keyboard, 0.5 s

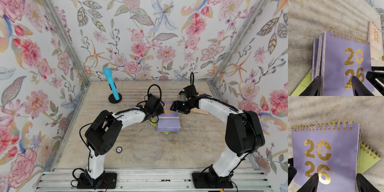R 218 709 460, -38 87 30, 92 40 0, 61. L 107 708 459, 46 71 54, 83 -56 2, 50. Camera 798, 0 77 64, 100 0 0

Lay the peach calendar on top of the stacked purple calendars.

R> d25 r7 w10 e2 l4 x1 L> a5 r27 s11 k1 j1 x1
